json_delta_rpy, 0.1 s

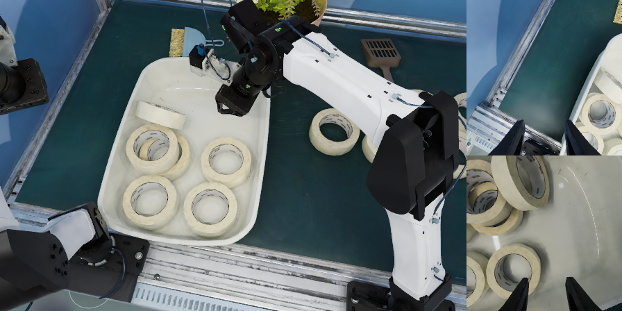R 318 97 157, 12 43 -89, 97 -25 1, 37. L 189 420 262, 43 23 -87, 49 -87 1, 42. Camera -117 -1 746, 47 9 -88, 19 -98 0

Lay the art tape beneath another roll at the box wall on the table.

{"right": {"position": {"x": -5.2, "y": 11.8, "z": 1.1}, "rotation": {"roll": 0.3, "pitch": -0.2, "yaw": 1.2}, "grip": 0.40}}
